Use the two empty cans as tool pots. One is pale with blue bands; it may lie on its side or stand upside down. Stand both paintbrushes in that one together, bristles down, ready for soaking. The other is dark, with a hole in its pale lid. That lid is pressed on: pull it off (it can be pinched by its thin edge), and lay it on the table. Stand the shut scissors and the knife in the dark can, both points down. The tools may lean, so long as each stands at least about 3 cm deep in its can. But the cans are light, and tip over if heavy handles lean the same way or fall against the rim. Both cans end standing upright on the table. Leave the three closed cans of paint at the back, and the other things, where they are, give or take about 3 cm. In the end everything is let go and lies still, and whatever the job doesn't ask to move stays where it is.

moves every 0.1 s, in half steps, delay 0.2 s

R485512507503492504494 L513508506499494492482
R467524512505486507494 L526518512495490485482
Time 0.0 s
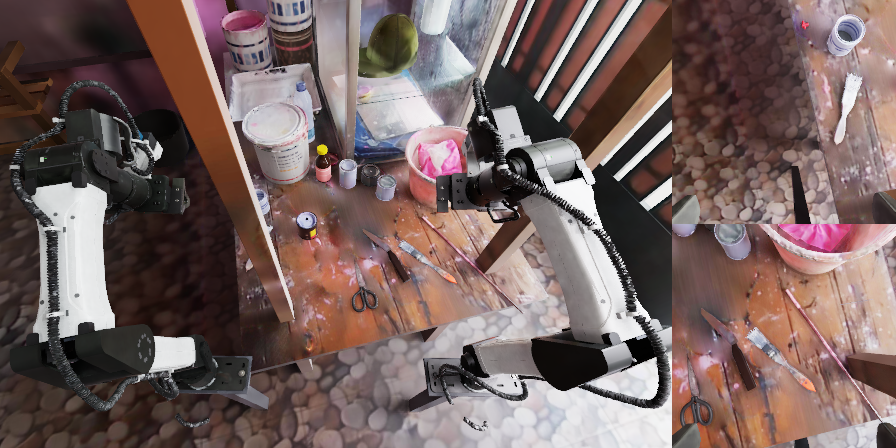C556 R562631352502588548600499499094 L408631353498589546600502501094

R446538519510476512500 L546530519492482475490
R431536524517470517500 L557538527491478469500
R437520525521472519500 L551532526493478471500
R432514532526470520500 L553532527493474469500
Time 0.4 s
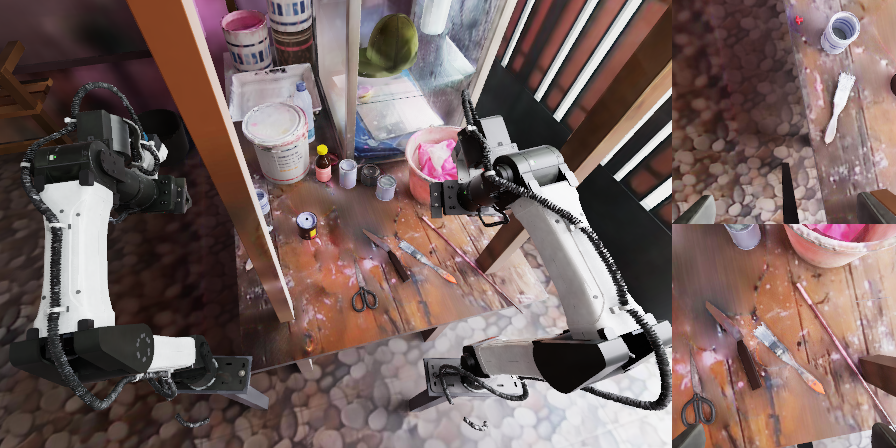C556 R556641354493589546600504508089 L414635355502591541600494507077

R427516537528466522500 L560530530492472465500
R428514532525468518500 L560530528490474467500
R425516535526466520500 L562534530488472466500
R419514538530464521500 L566534529486470464500
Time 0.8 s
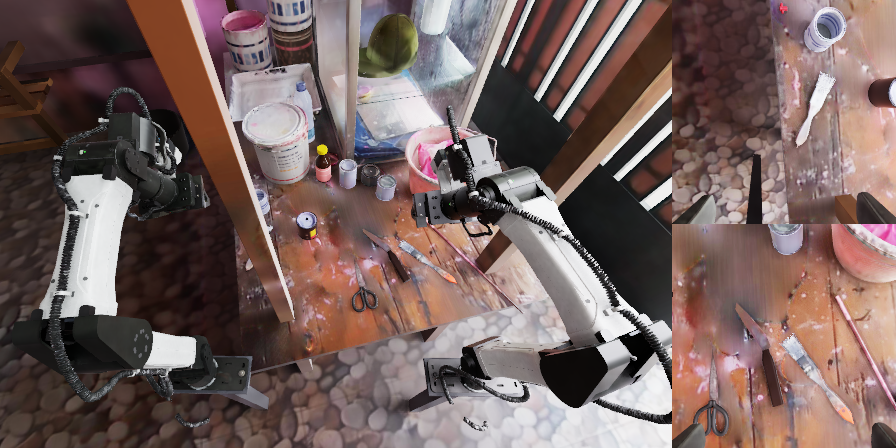C556 R547648357480585549597510521089 L421641358509593537597483520077

R428512532528466520500 L561530526488474467500
R424510533530464519500 L566532527484472466500
R419506536532462521500 L567534527482470467500
R426506533530466519500 L563532524483474470500
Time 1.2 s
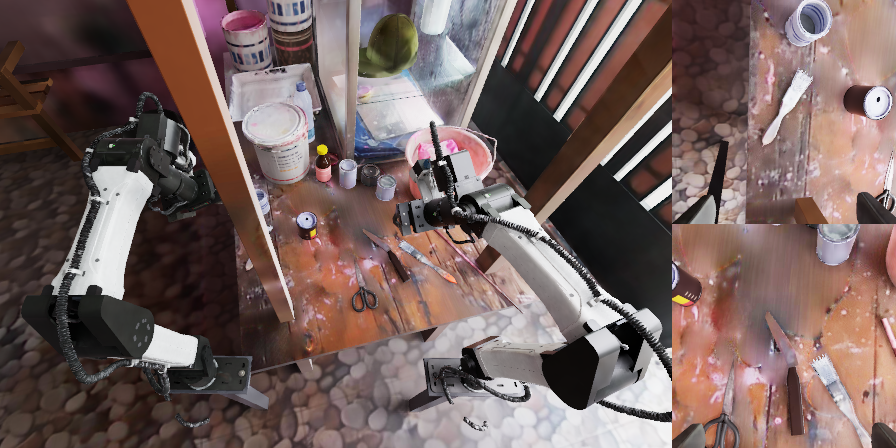C556 R539655360469580551593515534089 L427645362515593532591474531077

R423512533530466519500 L565534523481472471500
R417518538530464521500 L567534523479470469500
R424518533525466518500 L560530520479472473500
R423520533527464518500 L565534523477472471500
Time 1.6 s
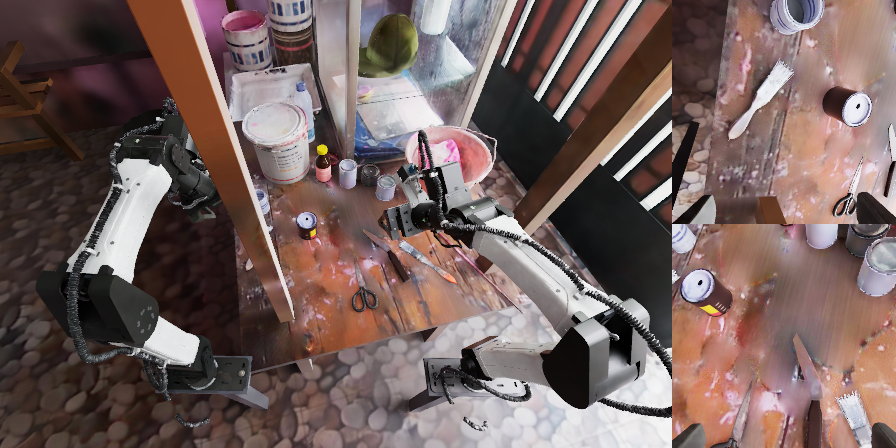C556 R530660363455572552585519549089 L436651365522594526583468545077

R417516534532462519500 L567532525475470472500
R426512529529466517500 L563524522480474475500
R424518529530464519500 L565522523478472475500
R420514530534462521500 L569518527478468475500
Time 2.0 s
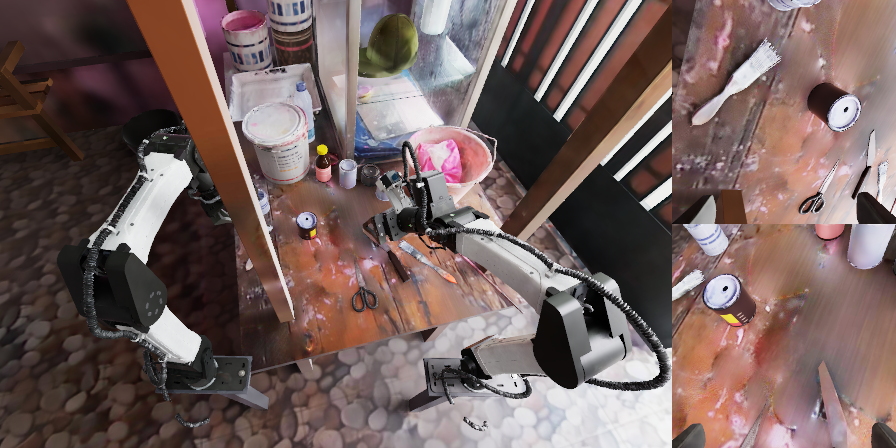C556 R520668366443566549576520562089 L443659368528594517573467560077

R427510527532466519500 L563514524480472479500
R423514523532464519500 L565520523474472480500
R419512526534462521500 L569522523472470478500
R429508522532466519500 L561516522474474480500
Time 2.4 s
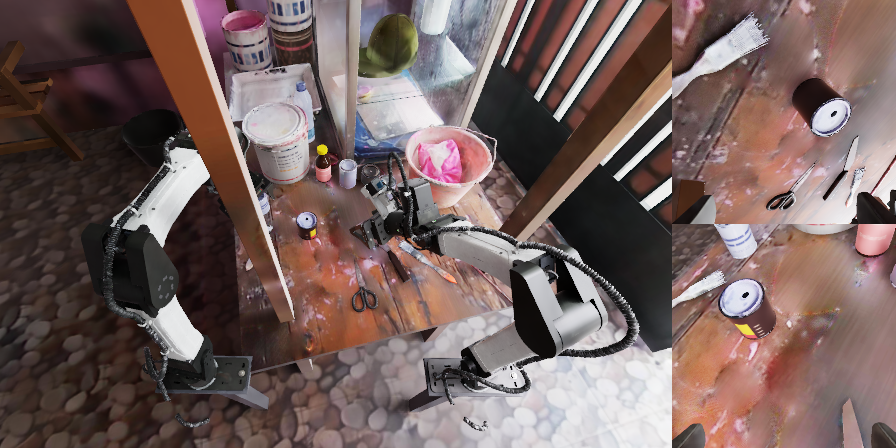C556 R512675369432558546565519573089 L451664371533594511562470572077

R426514519532464519500 L564522516471472483500
R422512519536462520500 L568524517467470483500
R430508518533466517500 L561518514471474485500
R428508518534464519500 L563524510465472486500
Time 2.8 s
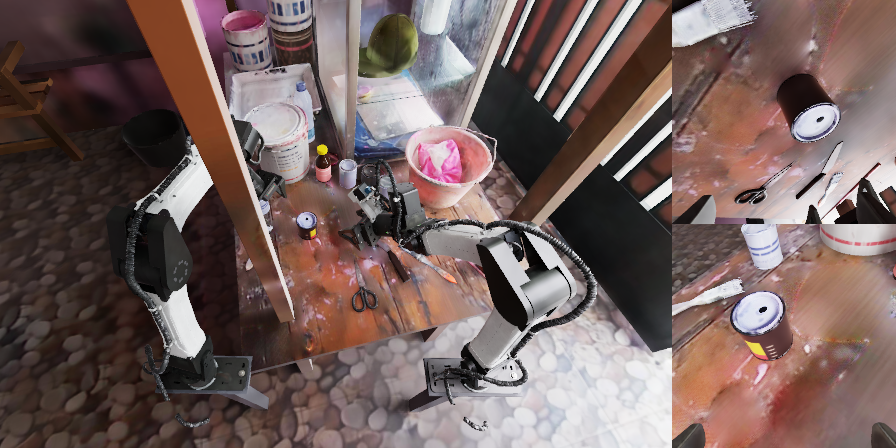C556 R503682373422549540553516584089 L459668376537593505550475583077

R427490527536466520500 L560524508465472488500
R428484529536468522500 L558520508468474489500
R439484521534472519500 L552524497466478492500
R449480513529476515500 L543524491468480491500
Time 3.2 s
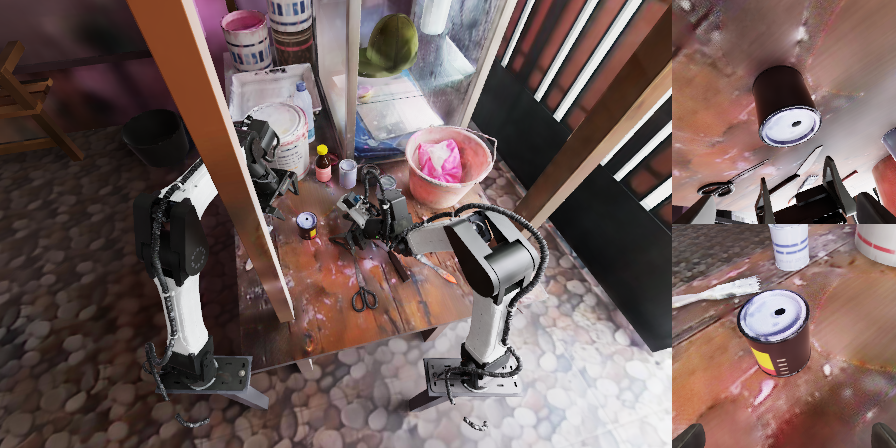C556 R495690375415542532540511591089 L467673381541591500539482590077

R455478512525480514500 L534520488468482493500
R461480511522482512500 L530518483471486495500
R467484508518484511500 L526514483475488496500
R474486504515488508500 L521514478477492496500
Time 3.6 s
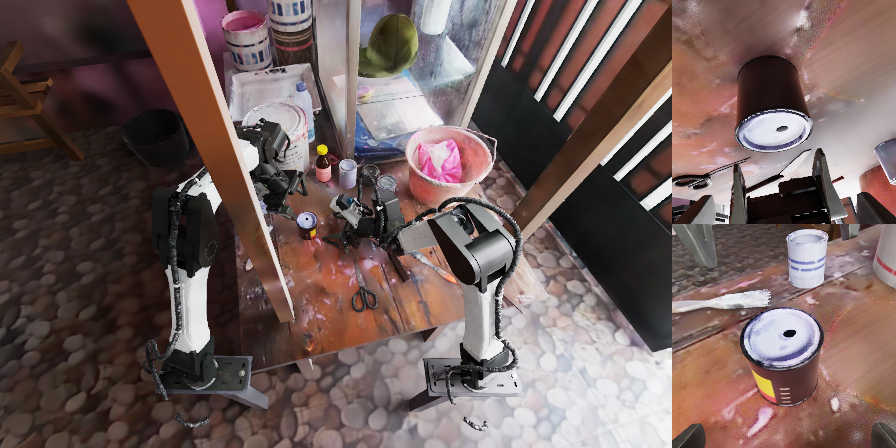C556 R490690377411535528532505595089 L472678383544590496530490595077

R478484504513490506500 L519514479479494495500
R480482503511492506500 L519516481479494497500
R480482503511492506500 L519518483481496497500
R482484503509492507500 L517514483483496497500
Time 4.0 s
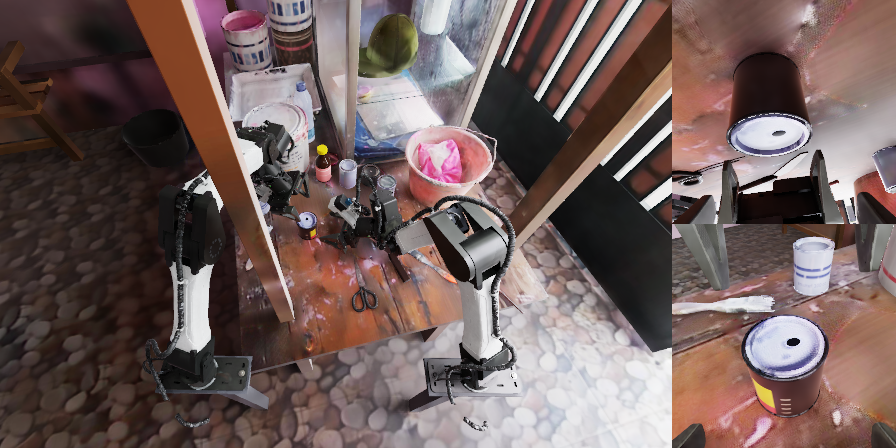C556 R489690377410533527530504595089 L473680383544590494527493596077

R482486503509492505500 L515508481485498496500
R486488502507494503500 L513504482487498496500
R492492499505496503500 L513504484487498496500
R496498499 L513504484487498496500
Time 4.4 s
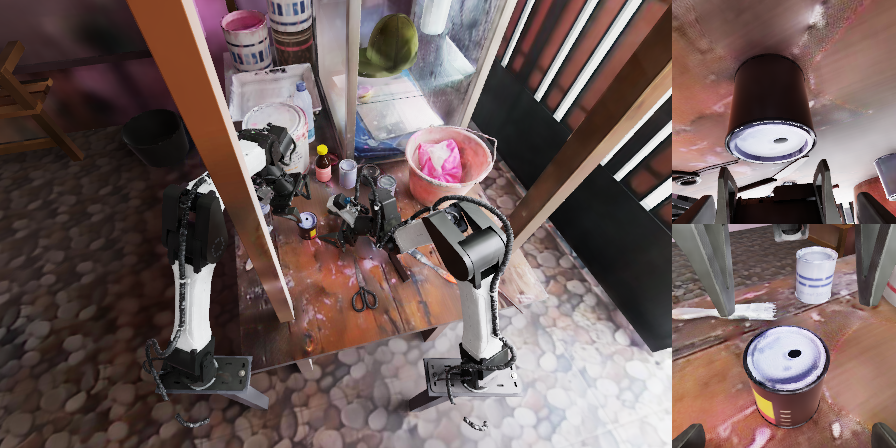C556 R487689377409531526528501596089 L474681383544590493526495596077

R500502500 L513504484487500496500
L511504484489500498500
L506502485491500497500
L500500488492500499500
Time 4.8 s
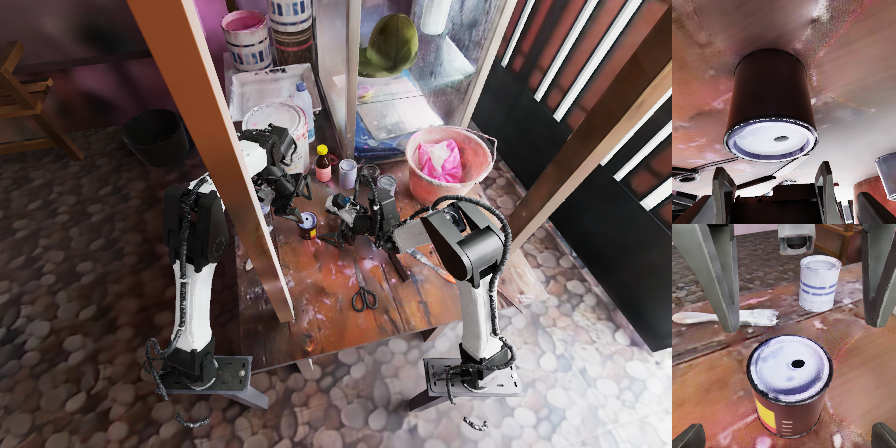C556 R487688377408530525527500596089 L475682382545589491526497597077

L496500490
L497500494
hold
hold
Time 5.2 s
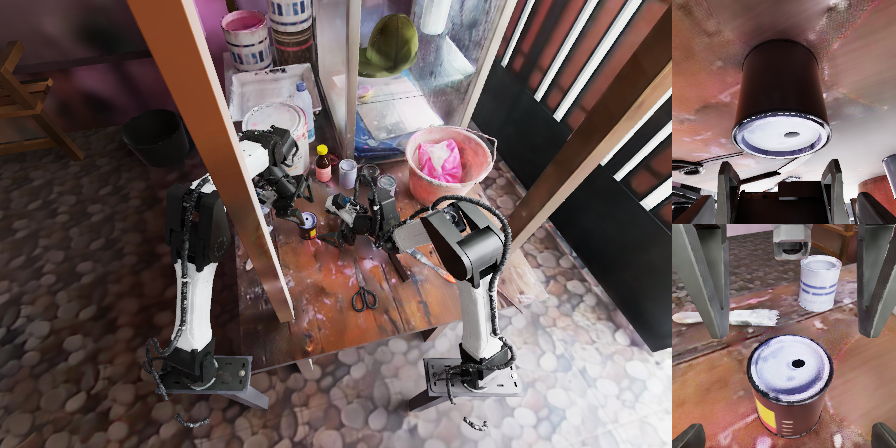C556 R487688377408530525527500596089 L476681381546588488526500597077

hold
L499500504
hold
hold
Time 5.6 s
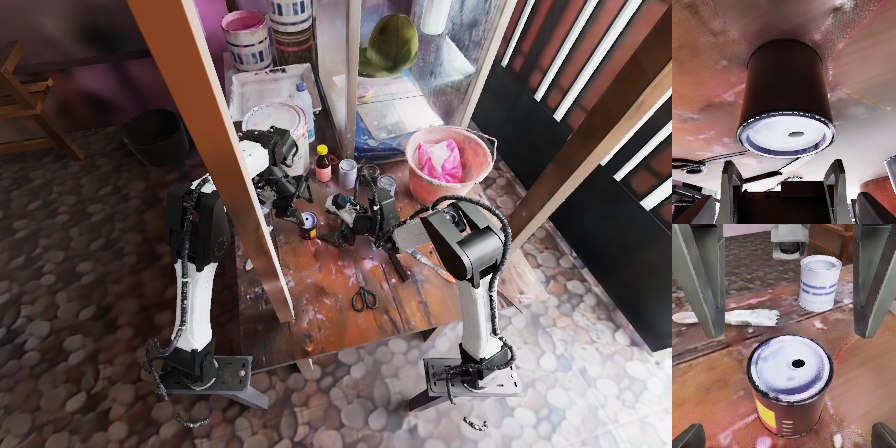C556 R487688377408530525527500596089 L476681381546588487526500597077

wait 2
R492506503 L498498500
R483512507 L500496498
R469522511 L500496498
R458526515
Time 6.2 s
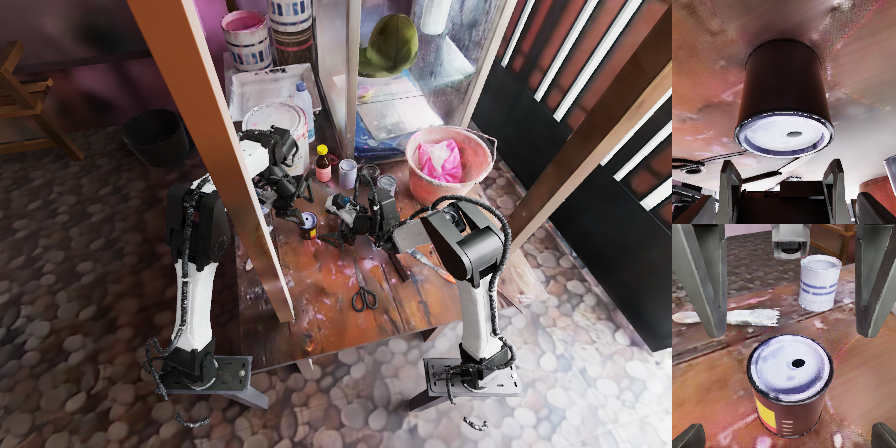C556 R486689377408530525526501596089 L476681381546588487526500597077

R454526516
R457524520502506500500
R465518522502508500500 L498504500
R471514521502508500500 L498512502
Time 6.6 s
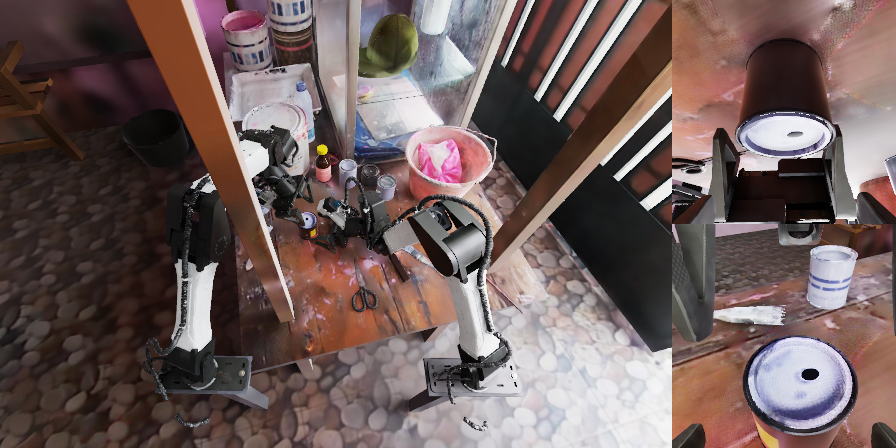C556 R478695378407530522524501597089 L476681381546588487526501597077

R479508520502508500500 L498520500
R485506519502508500500 L500528500
R490504514500506500500 L500528502
R494502513500506500500 L503526506
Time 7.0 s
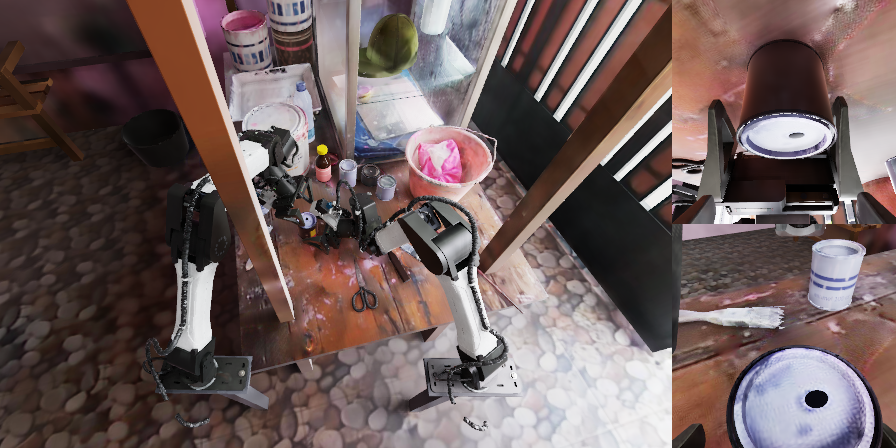C556 R475697379408530523525501597089 L475683380545588486526502597077

R496500511500506500500 L503526508506500499500
R498500511502506500500 L503528508
R498500511502506500460 L501526508506500499500
R497500509502506500460 L504522510508500499500
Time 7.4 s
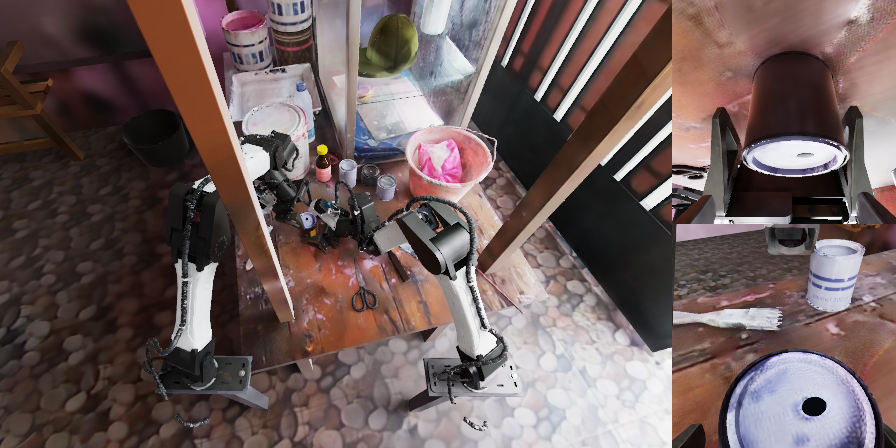C556 R475697380408530523525501597078 L475686379545588486526503597077

R497504507500504500476 L501520508506500499500
R499508504500502500487 L502512510506500499500
R499508504500502500487 L504506510506500499500
R500508502500502498487 L503506508
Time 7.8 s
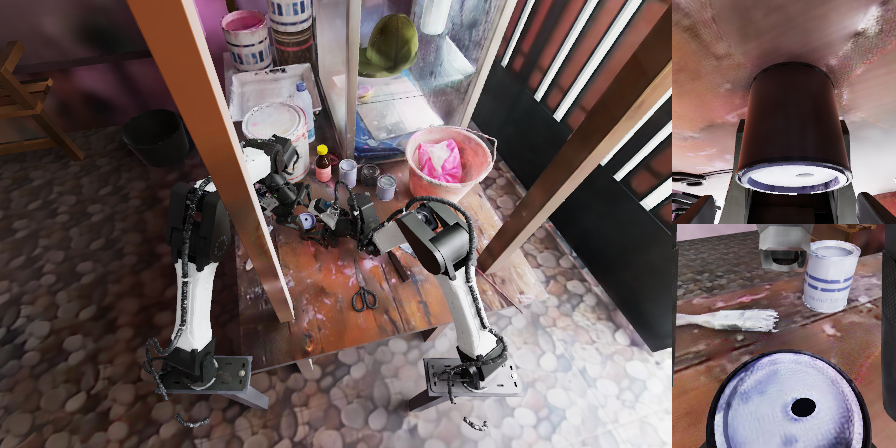C556 R475697380408530525526500597059 L475688379545588486526502597077

R502508500 L501508508
R502508500 L503506508
R502508500 L501506506
R502508500 L501504504
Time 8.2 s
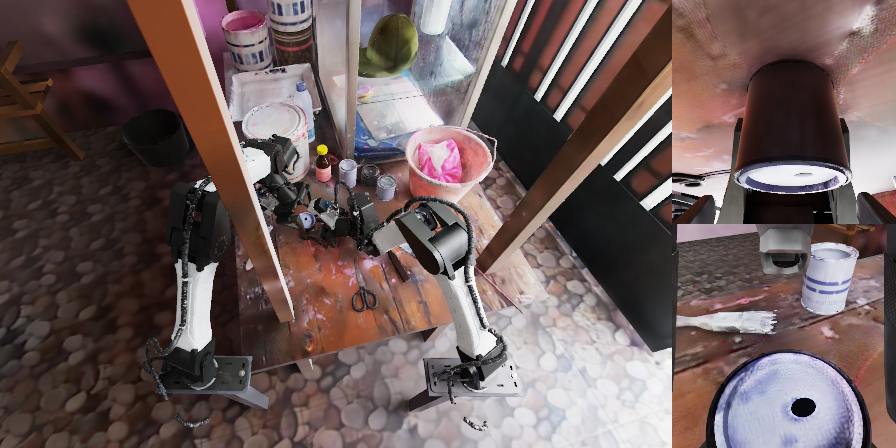C556 R474697381408529525526500596059 L475688380545588487526501597077

R502508500
R502508500
R502508500
R502508500
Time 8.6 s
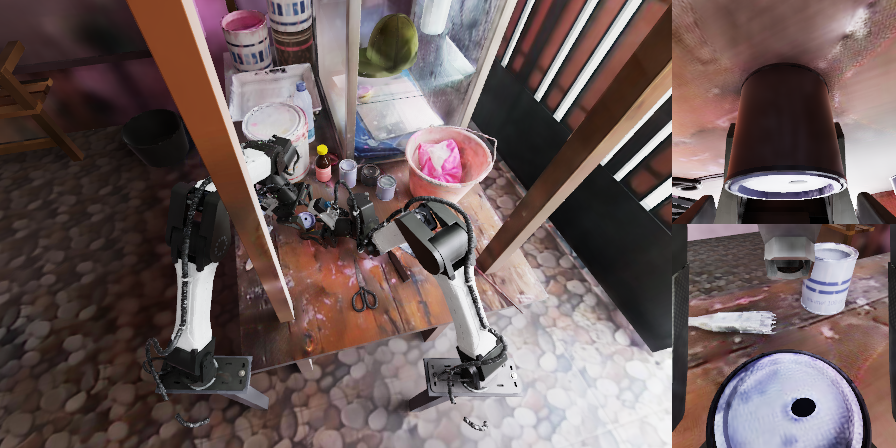C556 R474697381408529526527500596059 L476689381546588488526500597077

R502508500
R502508500
R502508498
R502508498
R504508497
R502506500
R502506498
R502506498
R502506500
R502506500
R502506498
R502506498
R502506498
R502506498
R502506500
R502506498 L500498498500500500463
R502506498 L500498498500500500463
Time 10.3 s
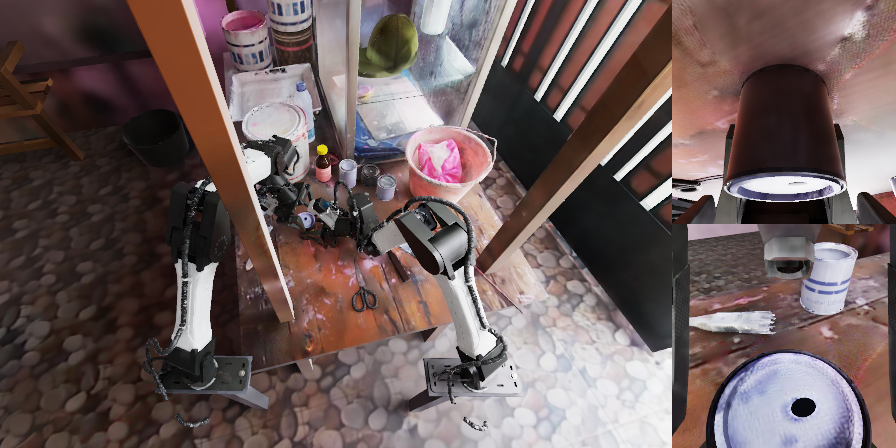C556 R474697381408529526527499596059 L475689381545588488526500597077

R502506500 L500498500500500500481
R502506498 L500498500500500500487
R502506498 L500498500500500500487
R502506500 L500498500500500500487
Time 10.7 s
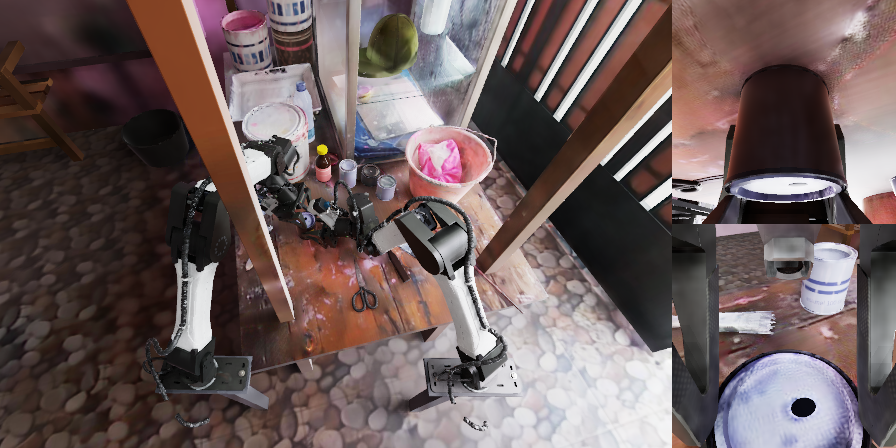C556 R474697381408529526527499596059 L475689381545588488526500597053

R502506500
R502504500
R502504500
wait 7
R505520495493500497490
R510536490488502492490
R514554485484502489490 L500488500
R517566483479502485490 L500480500
R519568481479504485490 L500478500
R519568481479502485490 L500468498
R519568481479502485490 L500460498
R519568483479504485490 L500454500
R519568483479504485490 L502450502
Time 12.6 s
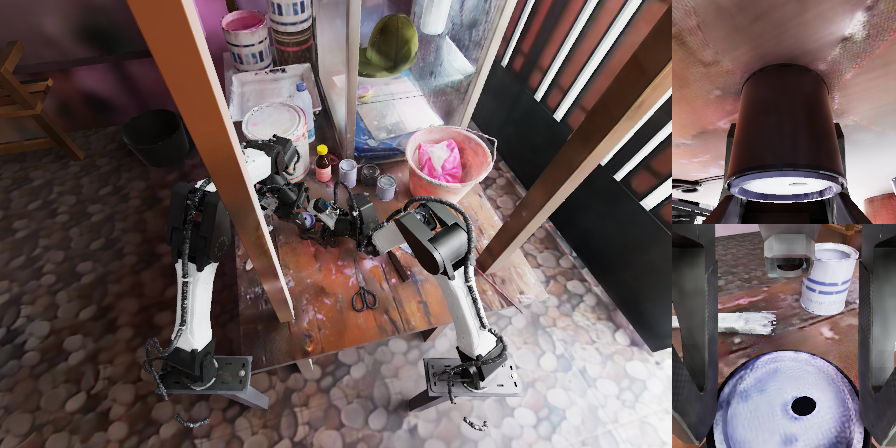C556 R474697380408529526527499596059 L475688380544589487526501597053

R521572482477504484490 L504452501
R523574482477504484490 L504456499501500494490
R523568482479502485490 L504464499
R523568482479502485490 L504468497
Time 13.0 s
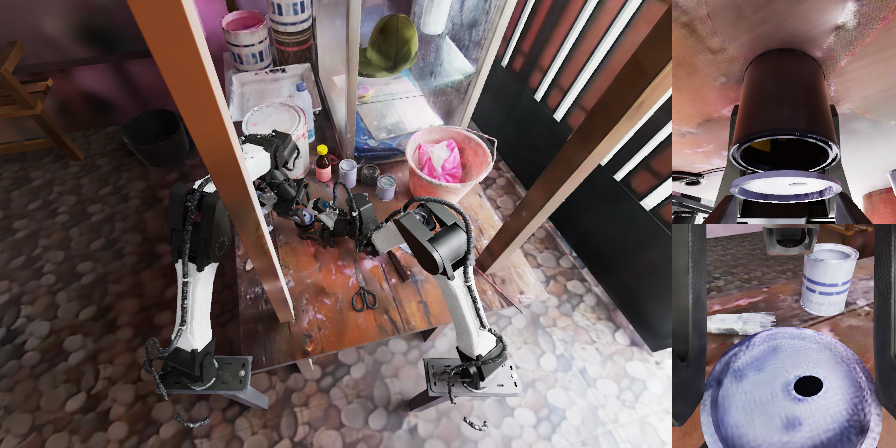C556 R474697381408529526527499596059 L475683381543589488526500597053

R521568482479502485490 L504466499
R521568480479502485490 L504472499
R521568480479502485490 L504478499
R521568480479502485490 L504480499501498494490
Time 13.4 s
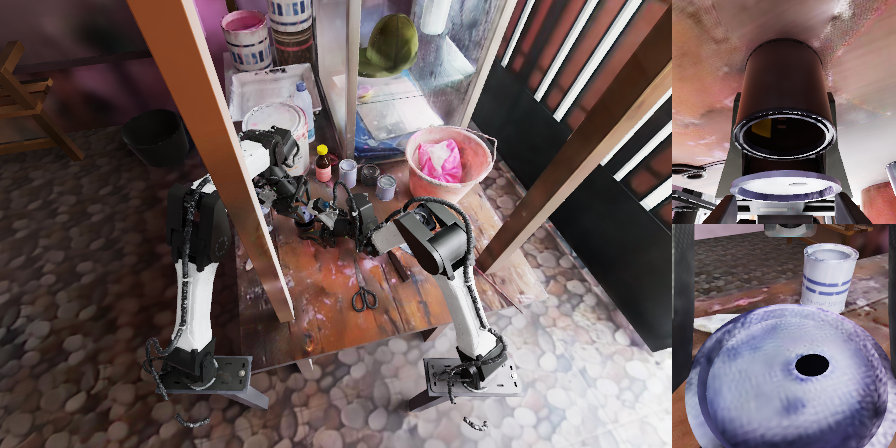C556 R474697381408529526527499596059 L475682380543589487526501597053

R521568480479502485490 L504480501501498494490
R521568480479502485490 L505480503501498494490
R521568480479502485490 L505480503503500493490
R521568482479502485490 L505482503503500493490
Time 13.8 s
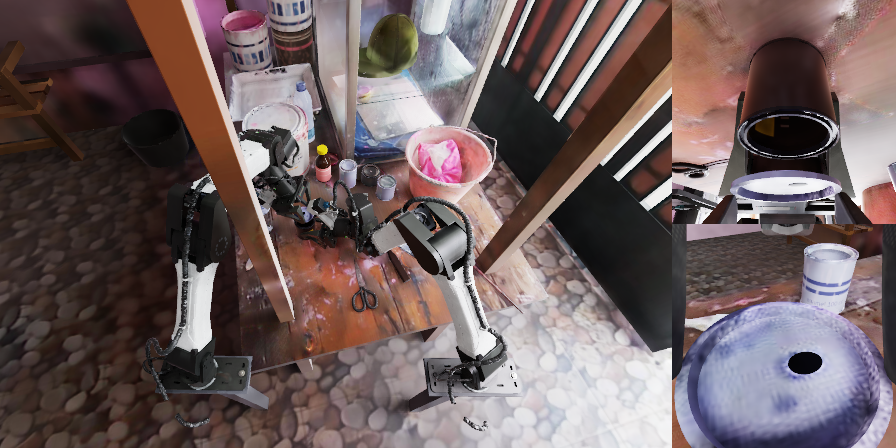C556 R474697381408529526527499596059 L475681380543589487526501597053

R521568482479502485490 L502488502
R521568482479502485490 L502490502
R521568480479502485490 L502494502
R521568480479502485490
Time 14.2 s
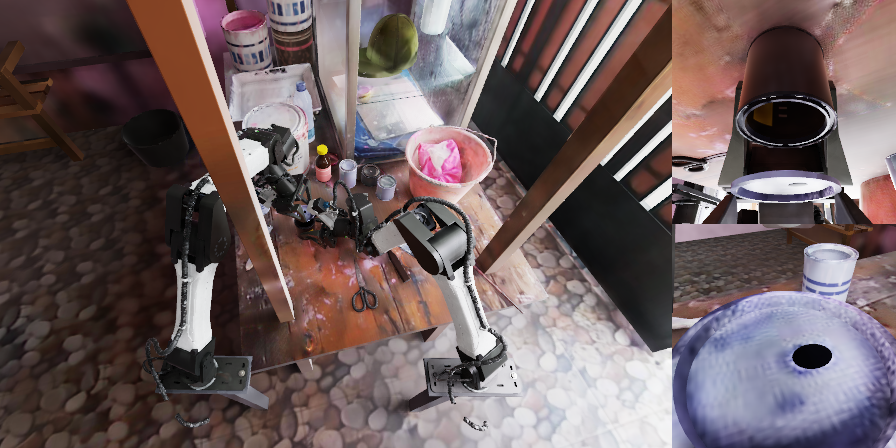C556 R474697381408529526527499596059 L476679380545588488526500597053

R521568480479502485490
R521568482479502485490
R520558484482502487490 L490500488500500502490
R518550487484502489490 L481500473
R512534490488500492490 L465502449501500506490
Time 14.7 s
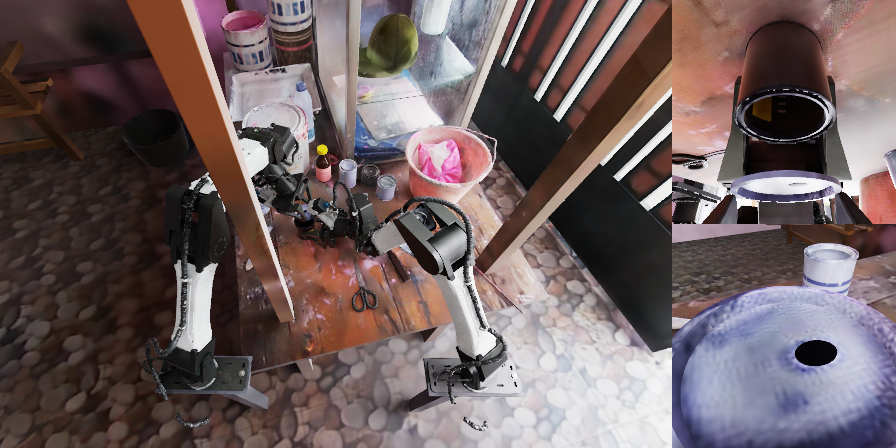C556 R474697381408529526527499596059 L476679380546588488526500597053

R509520494493500495490 L455506439503500506490
R508510497496500499490 L452518435505500507490
R504502499498498500490 L451530441508500509490
R504502499 L467532471510502509490
